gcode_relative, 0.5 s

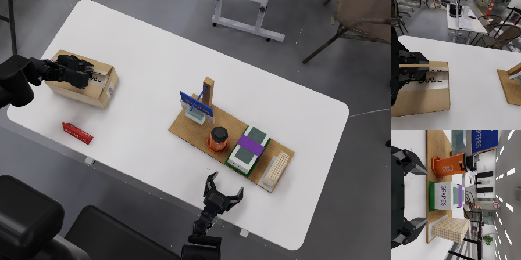R 453 -305 46, 96 -5 -27, -5 -100 0, 93. L 542 318 147, 62 -18 -77, -79 -16 -60, 7. Camera 188 -314 1340, 27 15 -95, 49 -87 0

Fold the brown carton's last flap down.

T1 G91 G1 X0.0 Y0.0 Z0.0 A0.0 B0.0 C0.0 S93.9
T2 G91 G1 X-4.7 Y0.7 Z-15.6 A-2.0 B2.3 C-1.1 S6.2
